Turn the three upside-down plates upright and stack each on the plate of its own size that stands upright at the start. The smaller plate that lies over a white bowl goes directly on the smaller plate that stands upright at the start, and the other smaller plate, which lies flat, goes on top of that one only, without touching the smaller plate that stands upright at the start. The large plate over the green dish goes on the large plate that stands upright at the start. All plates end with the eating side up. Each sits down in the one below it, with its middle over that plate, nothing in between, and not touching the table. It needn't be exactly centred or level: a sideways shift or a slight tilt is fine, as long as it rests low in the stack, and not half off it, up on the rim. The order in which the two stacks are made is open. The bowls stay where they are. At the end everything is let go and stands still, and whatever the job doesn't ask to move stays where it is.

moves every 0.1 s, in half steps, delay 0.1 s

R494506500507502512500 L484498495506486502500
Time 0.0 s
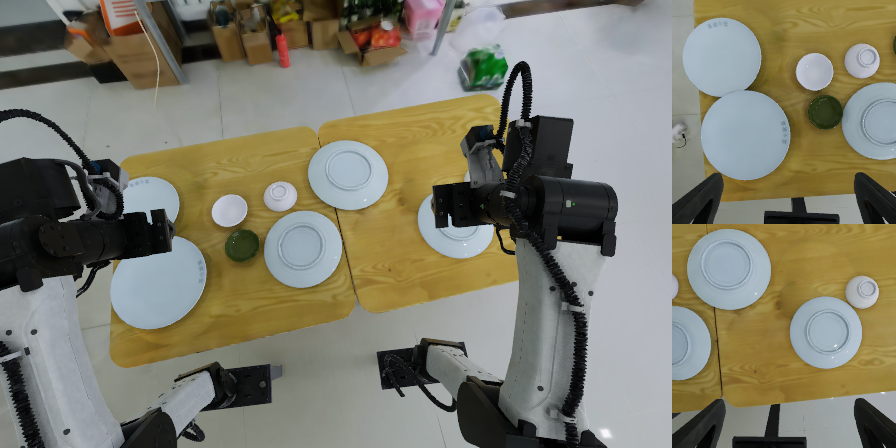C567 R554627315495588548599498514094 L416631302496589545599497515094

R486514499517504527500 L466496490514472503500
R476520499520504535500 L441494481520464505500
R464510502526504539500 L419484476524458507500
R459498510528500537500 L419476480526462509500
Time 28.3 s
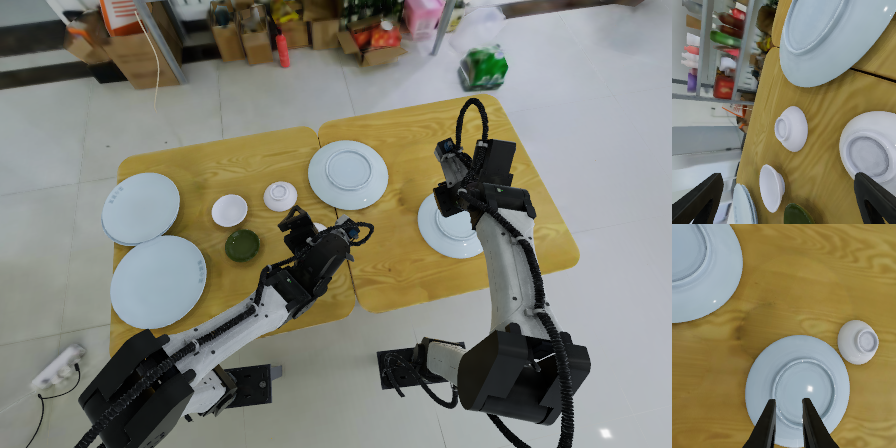C567 R563661339500583556592477533020 L481672325488550586542581458094

R558520503483532517500 L586500546521520527500
R544522502485528515500 L574494542521516523500
R542522502485528515500 L568496537523518523500
R538522500485526515500 L562496533521516523500
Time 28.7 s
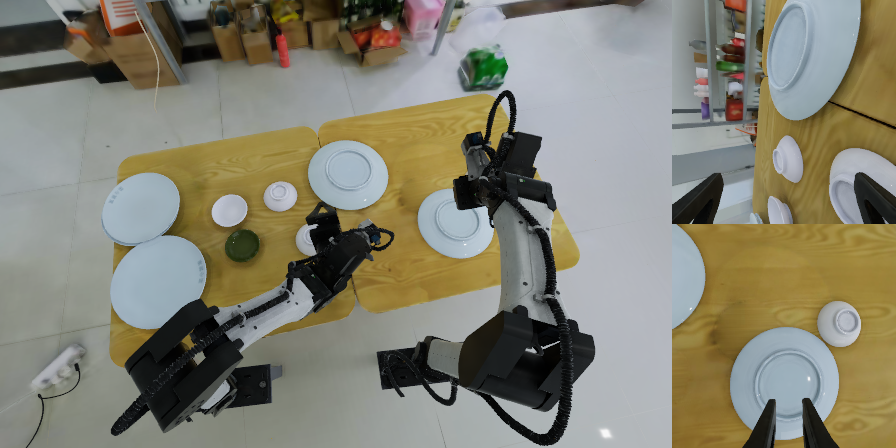C567 R573661341505584553597484516020 L494677330494547588524586456094

R538522500485526513500 L557498531521516523500
R526524497485518511500 L543492526519510515500
R514526497486510507500 L535492522517508511500
R506526496486502505500 L529496519516506507500
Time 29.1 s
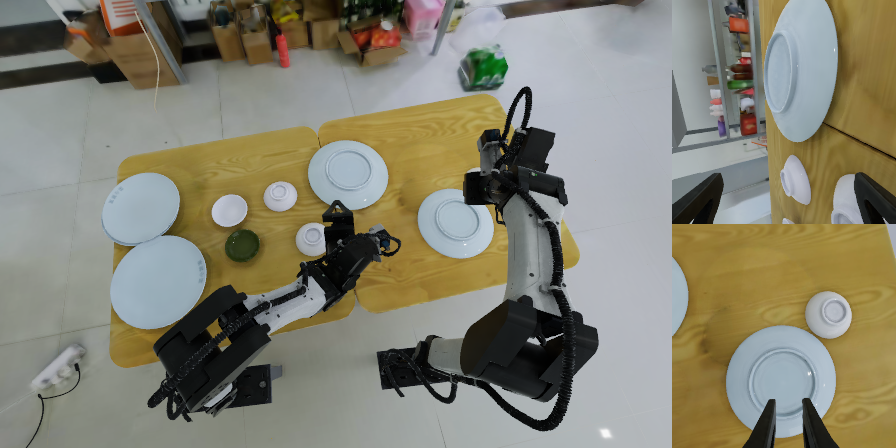C567 R578660341507586551599490502020 L501680333498542591508590458094

R504526496488500503500 L529502517514504507500
R504524498488498501500 L527506513512504507500
R506524498488498501500 L525504513512504505500
R504520498490498502500 L525502513512504503500
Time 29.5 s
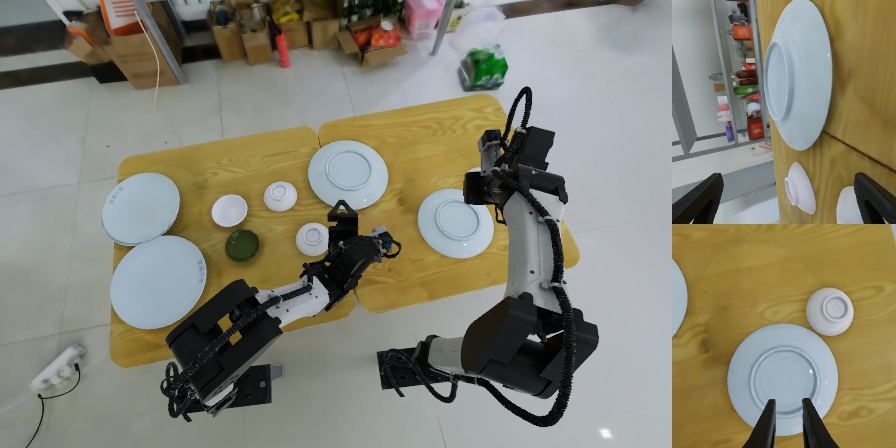C567 R578661341507586550600491501020 L503682334499540592503591460094

R502514496494498500500 L525504513512504503500
R500504496 L525506511510504502500
L522504509508502500500
L520498507508500498500
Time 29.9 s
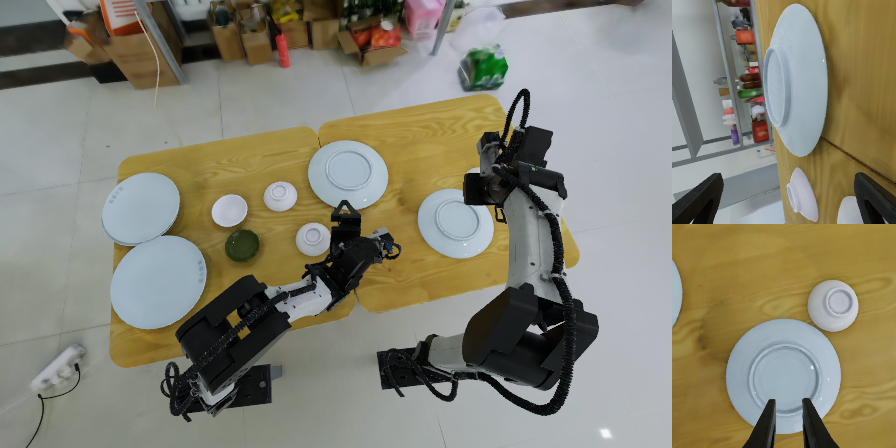C567 R579663341506588546600493501020 L504684335500538592499592462094

L520494507508500496500
L518494507506500496500
L516496507506500498500
L516496507506500498500
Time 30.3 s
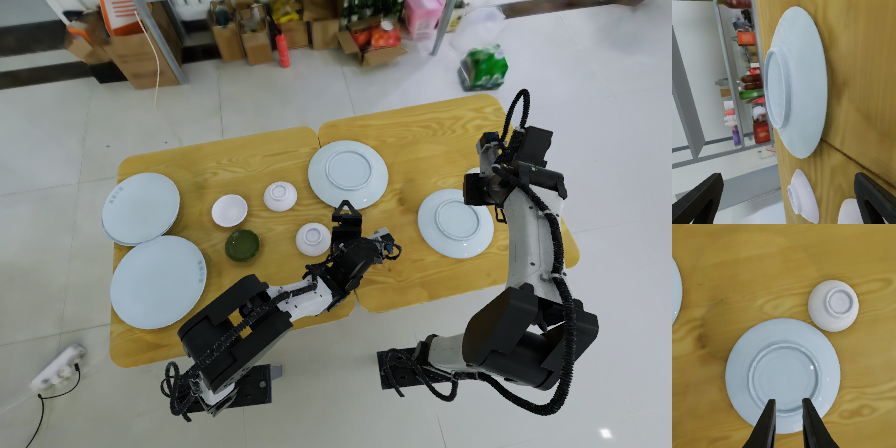C567 R579663341506588546600492502020 L505684335501538593498593462094

L514496505
L508496502
L502494502
L496496502
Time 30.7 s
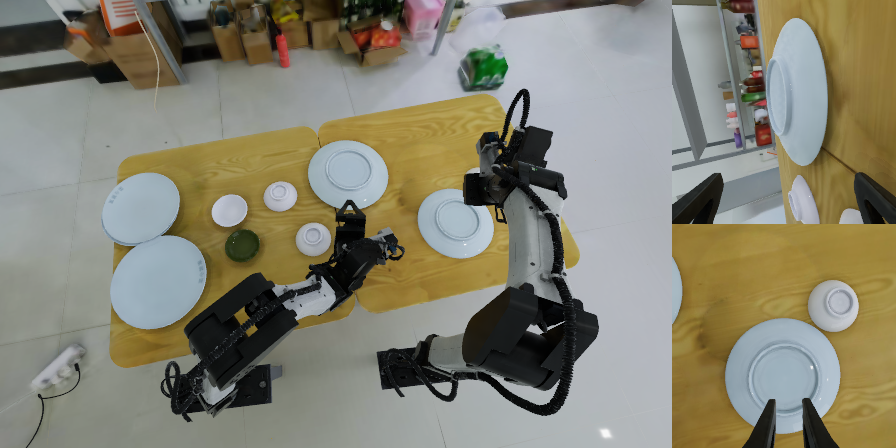C567 R579663341506588546600492502020 L507684336503536593499593464094

L494498502
L494500502
L496502500
L496502500
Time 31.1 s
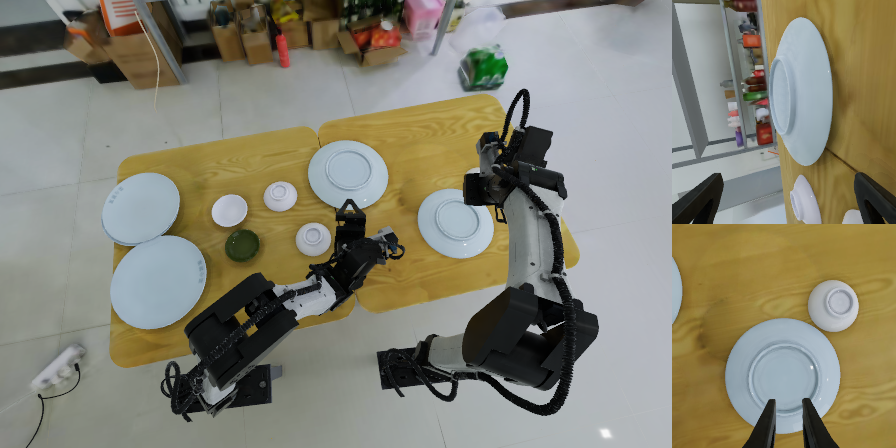C567 R579663341506588546600492502020 L507684336502535594499594465094

hold
hold
hold
L499514512
L499526524
